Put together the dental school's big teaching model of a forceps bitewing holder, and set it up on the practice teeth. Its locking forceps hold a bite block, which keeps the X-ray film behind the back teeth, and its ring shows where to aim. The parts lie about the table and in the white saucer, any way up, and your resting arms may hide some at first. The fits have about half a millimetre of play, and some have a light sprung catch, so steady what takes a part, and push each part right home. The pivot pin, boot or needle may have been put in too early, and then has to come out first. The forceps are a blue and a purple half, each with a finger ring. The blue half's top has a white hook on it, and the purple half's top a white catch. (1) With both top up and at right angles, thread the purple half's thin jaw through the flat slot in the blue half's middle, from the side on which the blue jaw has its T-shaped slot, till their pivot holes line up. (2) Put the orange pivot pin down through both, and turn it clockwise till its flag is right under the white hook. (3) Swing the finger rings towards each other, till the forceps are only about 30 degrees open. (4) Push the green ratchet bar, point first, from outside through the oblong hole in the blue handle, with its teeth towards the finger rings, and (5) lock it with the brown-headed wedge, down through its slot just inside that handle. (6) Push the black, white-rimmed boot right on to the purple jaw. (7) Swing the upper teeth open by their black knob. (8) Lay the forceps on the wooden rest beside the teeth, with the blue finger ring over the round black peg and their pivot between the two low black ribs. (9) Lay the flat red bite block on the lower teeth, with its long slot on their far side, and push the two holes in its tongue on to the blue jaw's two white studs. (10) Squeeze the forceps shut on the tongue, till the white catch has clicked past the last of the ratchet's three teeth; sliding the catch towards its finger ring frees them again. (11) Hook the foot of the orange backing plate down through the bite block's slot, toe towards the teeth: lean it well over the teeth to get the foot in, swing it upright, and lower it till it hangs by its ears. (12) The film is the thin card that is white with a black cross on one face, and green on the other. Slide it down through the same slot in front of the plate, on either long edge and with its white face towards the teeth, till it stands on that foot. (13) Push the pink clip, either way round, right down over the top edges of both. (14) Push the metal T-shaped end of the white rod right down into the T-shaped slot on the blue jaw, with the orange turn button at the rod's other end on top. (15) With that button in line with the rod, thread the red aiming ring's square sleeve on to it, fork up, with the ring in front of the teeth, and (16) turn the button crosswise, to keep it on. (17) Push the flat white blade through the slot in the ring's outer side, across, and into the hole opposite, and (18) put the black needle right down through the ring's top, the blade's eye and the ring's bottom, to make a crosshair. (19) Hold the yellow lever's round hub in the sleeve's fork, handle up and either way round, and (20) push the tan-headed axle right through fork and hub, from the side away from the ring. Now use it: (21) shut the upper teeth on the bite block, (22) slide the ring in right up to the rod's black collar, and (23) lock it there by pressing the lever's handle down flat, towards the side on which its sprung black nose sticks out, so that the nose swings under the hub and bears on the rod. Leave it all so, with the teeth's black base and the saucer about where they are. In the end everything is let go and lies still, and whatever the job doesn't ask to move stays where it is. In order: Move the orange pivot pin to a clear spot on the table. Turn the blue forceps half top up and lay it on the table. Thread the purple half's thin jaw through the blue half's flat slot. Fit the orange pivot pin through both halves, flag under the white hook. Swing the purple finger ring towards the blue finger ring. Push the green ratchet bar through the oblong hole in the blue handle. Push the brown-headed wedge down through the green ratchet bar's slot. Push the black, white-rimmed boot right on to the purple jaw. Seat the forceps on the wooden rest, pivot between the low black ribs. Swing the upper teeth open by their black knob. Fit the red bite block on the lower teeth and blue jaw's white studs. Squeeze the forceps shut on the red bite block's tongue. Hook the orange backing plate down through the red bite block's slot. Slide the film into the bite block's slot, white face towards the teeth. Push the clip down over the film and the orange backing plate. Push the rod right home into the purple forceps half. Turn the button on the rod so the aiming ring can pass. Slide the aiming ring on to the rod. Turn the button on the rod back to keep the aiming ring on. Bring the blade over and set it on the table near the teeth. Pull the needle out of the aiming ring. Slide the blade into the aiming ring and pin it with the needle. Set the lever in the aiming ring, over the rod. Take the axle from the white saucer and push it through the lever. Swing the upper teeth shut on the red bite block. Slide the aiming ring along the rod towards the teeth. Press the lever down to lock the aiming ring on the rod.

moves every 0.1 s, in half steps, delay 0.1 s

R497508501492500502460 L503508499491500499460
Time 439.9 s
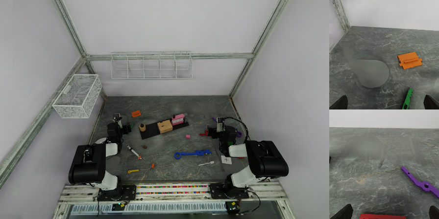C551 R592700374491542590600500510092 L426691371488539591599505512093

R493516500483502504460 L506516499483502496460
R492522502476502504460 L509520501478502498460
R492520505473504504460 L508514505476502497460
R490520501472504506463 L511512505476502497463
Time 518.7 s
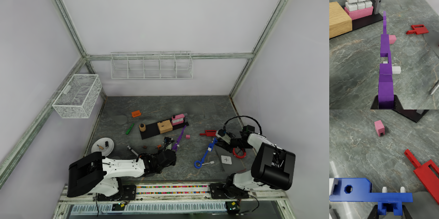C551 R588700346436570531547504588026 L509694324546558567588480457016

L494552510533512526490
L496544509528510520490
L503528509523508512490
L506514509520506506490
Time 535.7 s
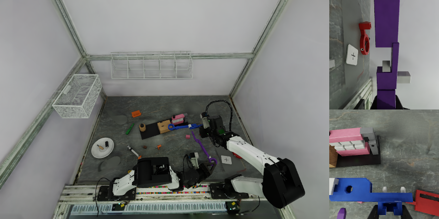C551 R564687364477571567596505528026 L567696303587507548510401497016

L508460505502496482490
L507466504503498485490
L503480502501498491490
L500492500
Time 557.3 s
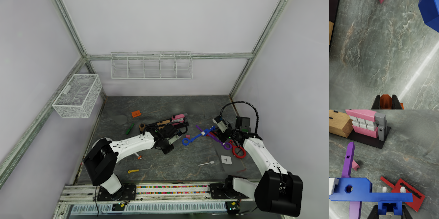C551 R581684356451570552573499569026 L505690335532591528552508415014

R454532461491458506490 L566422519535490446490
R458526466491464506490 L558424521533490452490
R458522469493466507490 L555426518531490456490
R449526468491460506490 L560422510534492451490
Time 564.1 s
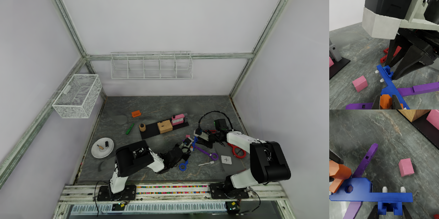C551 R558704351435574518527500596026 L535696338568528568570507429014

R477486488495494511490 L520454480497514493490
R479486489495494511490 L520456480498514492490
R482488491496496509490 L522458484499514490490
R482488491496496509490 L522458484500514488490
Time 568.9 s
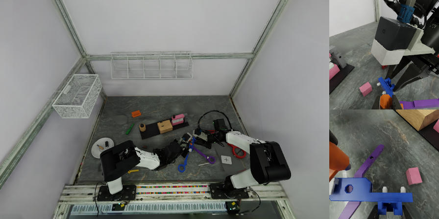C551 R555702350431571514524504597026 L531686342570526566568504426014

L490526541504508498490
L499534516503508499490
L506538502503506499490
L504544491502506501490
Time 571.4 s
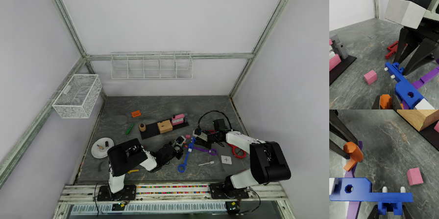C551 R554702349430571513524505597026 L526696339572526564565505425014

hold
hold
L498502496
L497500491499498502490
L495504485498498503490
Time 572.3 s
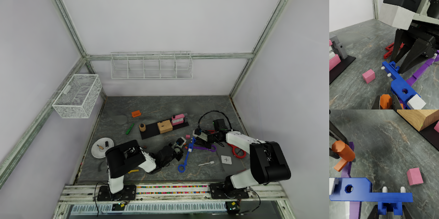C551 R554702349430571513524505597026 L526694337572526564565506425014

L523468501497498501490
L537478498
L540490497
L533502497
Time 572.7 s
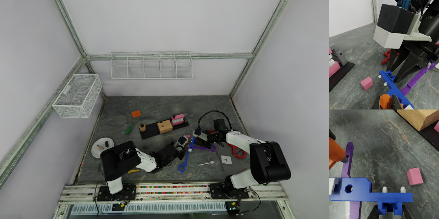C551 R554702349430571513524505597026 L530688336573524564565506424014

L526510500495496504490
L518518502495496504490
L518526502493498503490
L518530502492498505490
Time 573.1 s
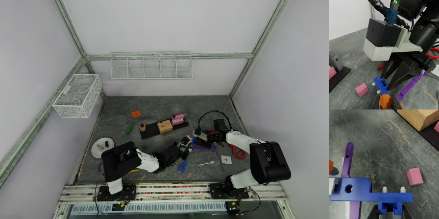C551 R554702349430571513524505597026 L533687335572523565565506425014

L522524502493498503490
L523520501
L523522501
L516524501495500504490
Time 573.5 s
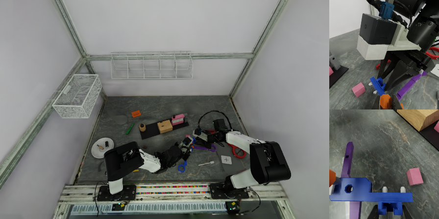C551 R554702349430571513524505597026 L535688334572524565565506425014

L512520503
L508516505
L508514505
L508514505
L508514505
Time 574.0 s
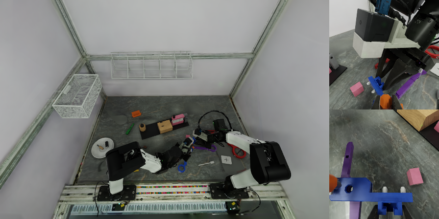C551 R554702349430571513524505597026 L536688334572524565565506424014

L507516504
L503516502
L500512500
L500504500
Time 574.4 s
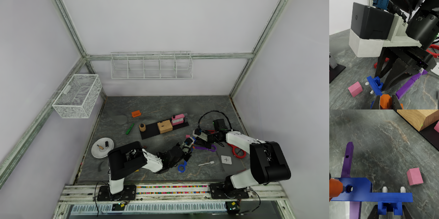C551 R554702349430571513524505597026 L536690335572526564565506425014

hold
hold
hold
hold
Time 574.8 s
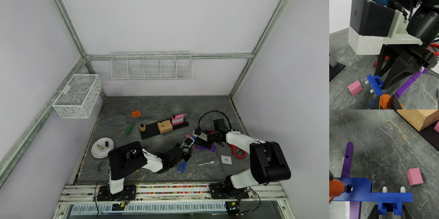C551 R554702349430571513524505597026 L537690335572527564565506425014

L501498503502500497490
L501504503
L501510503
L500512500
L497510501501500498490
L497508501
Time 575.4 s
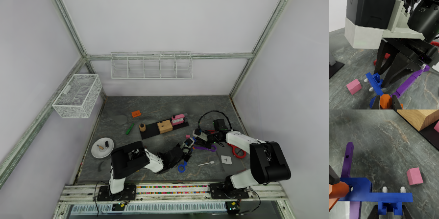C551 R555702349431571514524504597026 L537693335572527564565506425014

L496508500
L496506500
L496506500
L496506500
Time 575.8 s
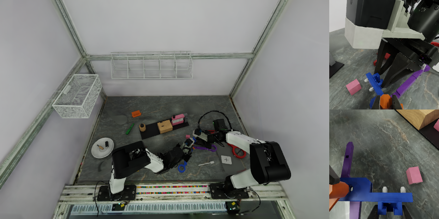C551 R555702349431571514524504597026 L537693335572526564566505425014

L496506500
L497506498
L495506497
L495506497
L495506497
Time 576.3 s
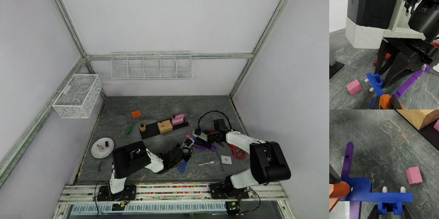C551 R555702349431571514524504597026 L537693335572526565566505425014

hold
hold
hold
hold
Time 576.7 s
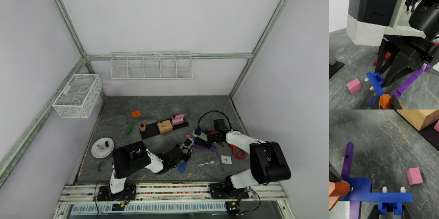C551 R554702349431571514524505597026 L536693335572525565566505425014

L502506501500500500490
L502510501499500497490
L502516501
L500520500
L500522500498500503490
L500512500
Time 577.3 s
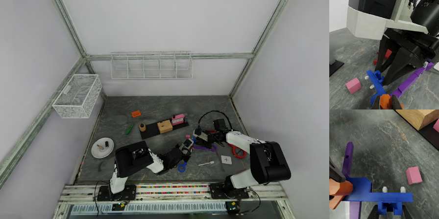C551 R555702349431571514524505597026 L537696335572525565566505425014

L500504500
L500504500
L500504500
L500504500
L500504500
L500504500
L500504500
hold
L500504500
hold
L500504500
hold
L504504493499514502490
L510502485501528503490
L515502476501540503490
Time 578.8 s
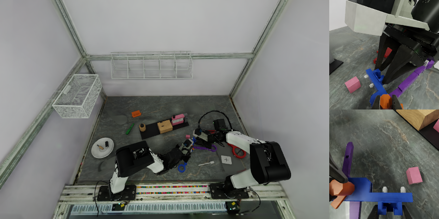C551 R555702350431571514524504597026 L537696335574525563564504423014

L519500467502548501490
L513500468502552504490
R497498498 L507500471502556504490
R495496497 L503502469502560504490
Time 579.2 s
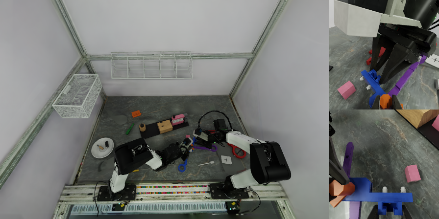C551 R556702350432572515525504597026 L537697337584526549549504413014

R495496497 L502502463502566504490
R495498497 L501506465501566506490
R497498498 L500508467501566506490
L500510467500564504490
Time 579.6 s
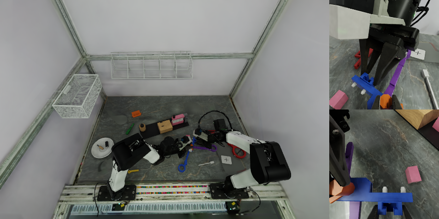C551 R555702350431571514524504597026 L536696339593526525525505403014

L497514467498564506490
L496516469498564506490
L493516470498562506490
L492518469497556505490
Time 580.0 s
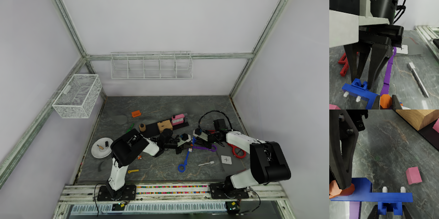C551 R555702349431571514524505597026 L537696341596526499498505400014

L489522465497548505490
L486524463494544506490
L485526464494542506490
R502498504 L488520474494534506490
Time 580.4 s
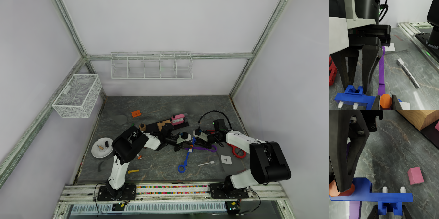C551 R554702349431571513524505597026 L538696341594527481479506402014

R504498505 L491516480495526504490
R504498505 L494514487496520502490
R502498504 L497510491496516502490
L498508496497514501490
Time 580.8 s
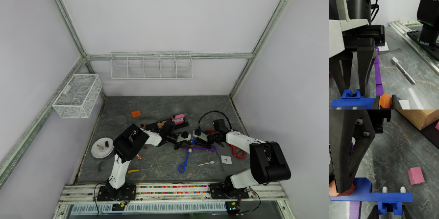C551 R554702349431571513524505597026 L538696342592527473470505405014

L500504500500512500490
L501502503501510498490
L500502500501508498490
L499502497501508498490
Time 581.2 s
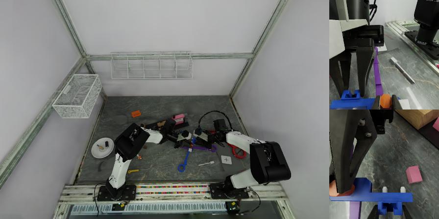C551 R555702349431571514525506597026 L539696343591527470467505406014

L498504496501506498490
L498504496501506498490
L498502496501506498490
L498502496501506498490
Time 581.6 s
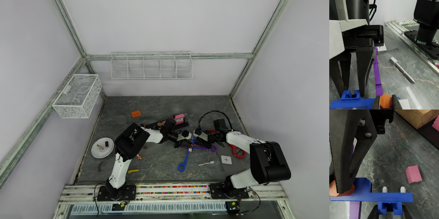C551 R555702349431571514526506596026 L539696343591527469467505406014

L498502496
L498502496
L496502495
R497498498 L498502496
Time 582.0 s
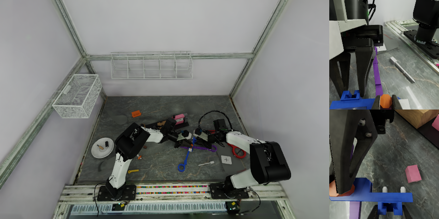C551 R555702350431571515526505596026 L539696343591527468466505406014

L498502496
L498502496
L498500496
L498500496
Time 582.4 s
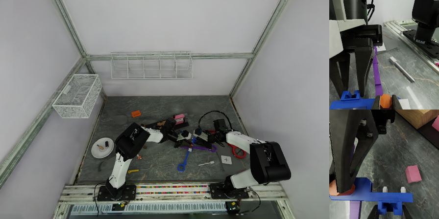C551 R555702350431571514525505597026 L539696343591527468465506407014

L499500497
L499500497497500501514
L499500497497500501509
L501500498497498501507
R507506504494506498490 L501496506
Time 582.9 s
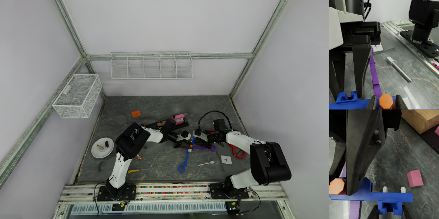C551 R554701349430570513520502598026 L538697342590526465462504407023

R508508505494508498490 L503498507503494499500
R507508504494508498490 L503498507504494500500
R505508503494508498490 L502498508503494502500
R505508503494506498490 L492498509
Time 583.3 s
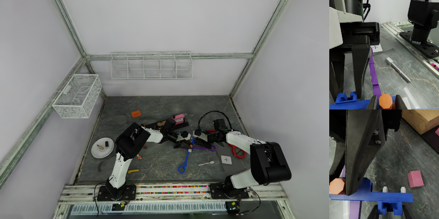C551 R554701349430570513521503598026 L538697342590525465463505407023

R503506502496506500490 L482496510502498501500
R503504502 L481494507
L477490509
L477488507
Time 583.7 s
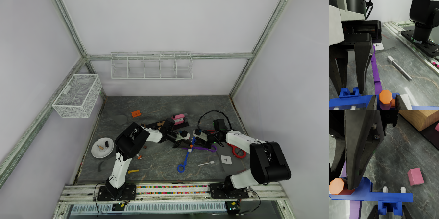C551 R554702349430571513524505597026 L537697343590526466464504407023

L477486507
L478480505
L487472501505502496500
L489466502506502494500
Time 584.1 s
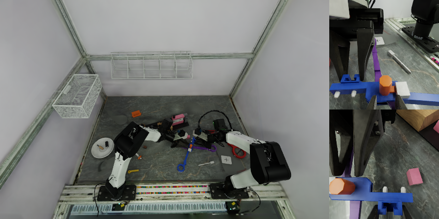C551 R554702349430570514524505597026 L533699344590528467466501406023

L488462504507502493500
L490464505507502493500
L492464505507504493500
L497466501507504493500
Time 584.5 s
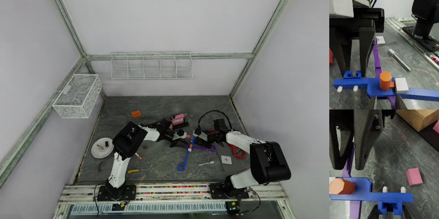C551 R554702349430570514524505597026 L532699345590529468466501406023

L501466498507504493500
L500464500508504491500
L502464501508504491500
L500468500505504492500
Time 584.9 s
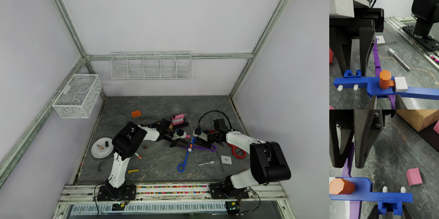C551 R554702349430570514524505597026 L532697345590529468466503406023

L500478500504504493500
L500490500
L502496501
L502496501
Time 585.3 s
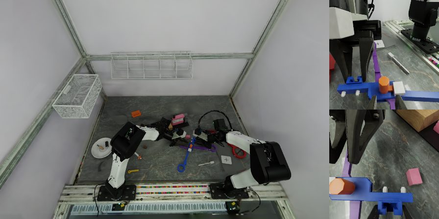C551 R554702349430570514524505597026 L531695344591527467465505407023

L503498502
L502498504
L502498504
hold
hold
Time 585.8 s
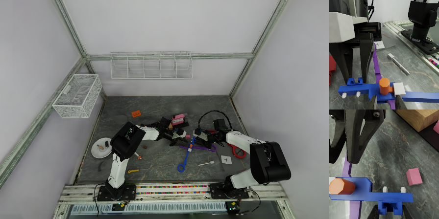C551 R554702349430570514524505597026 L532694345591526467464506407023

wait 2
R493502496498488499490 L487500501
R487502491498478499490 L476498504497502501500
R481500488497470501490 L466496504
R476494489499464502490 L460490503
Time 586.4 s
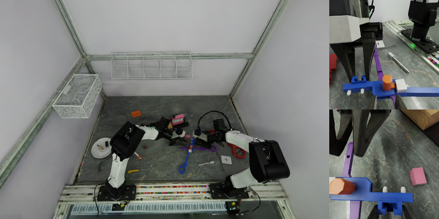C551 R554703349430571508518506598026 L529695346591526467465504406023

R470492495501460503490 L458472518504490498508
R463492498499456502490 L454458535508476495508
R469494497498466503490 L463464528508476495505
R475494491496470502490 L474480514504474498500
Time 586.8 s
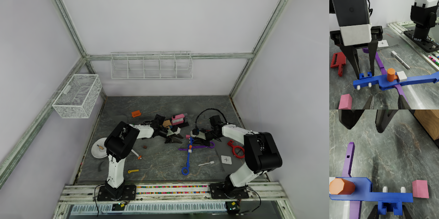C551 R550703351430571497499504600026 L521689350594525475472508404030

R478494486496472502490 L487498501500472500500
R475494487494470501490 L487504494496468502500
R474494488493470503490 L488498497497464501500
R469494492492464502490 L488494490500456500500
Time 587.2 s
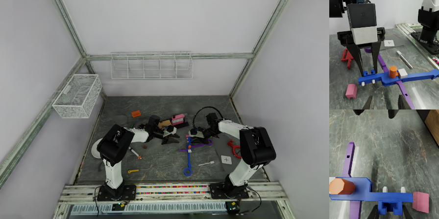C551 R547702352431571488487503599026 L517689348596525486484506401030

R464494496492458502490 L487500480500450500500
R460494496492452502490 L488504471498448499500
R460494489492450502490 L491502470498448499500
R469496482490458501490 L490498489502448497500
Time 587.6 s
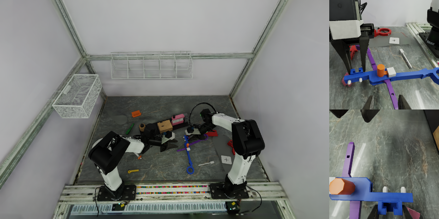C551 R540702357434571475466502594026 L514692338596528504503503400030

R474496481488466500490 L491492506503448495500
R480496483489472498490 L490490520506448494500
R481498485489474498490 L488492519503450495500
R487500482491482496490 L488496500504448493500
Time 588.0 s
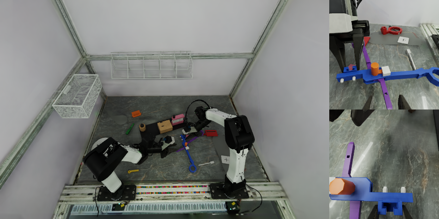C551 R535701358437570466452500588026 L512692334593528522522504403030

R495500478489488495490 L489500484504446491500
R502500475487494494490 L489512484503452492500
R504500479487496494490 L487512499504458491500
R502502482489496495490 L486510515504462491500
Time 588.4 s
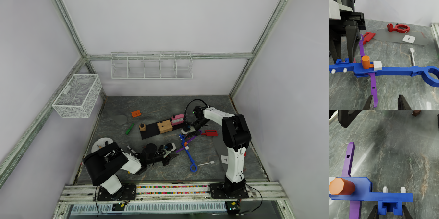C551 R534701358438570463449500586026 L513695326589528535536504407030

R501502484490496494490 L484516514502468494500
R503502485492496495490 L488514504500476496500
R501502487493498496490 L489510502502482497500
R503502492495498497490 L487514501501484498500
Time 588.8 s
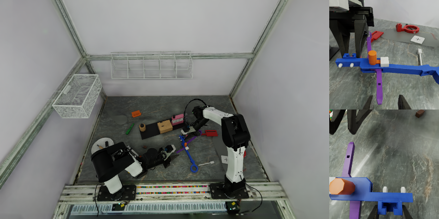C551 R534701356440569460448504585026 L513697326586528544544504411030

R504504498 L487518499498486499500
R503504499 L488520497498488499500
L488516497498490499500
L488510500500490500500
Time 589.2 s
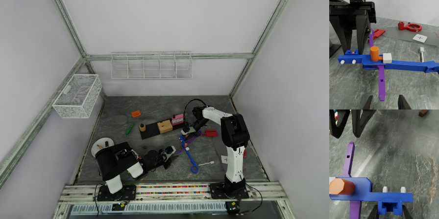C551 R534702356441569459447505585026 L512699325584529545546504411030

L488504500501490498500
L490504501501492498500
L490504501499492497500
L487506501499492497500
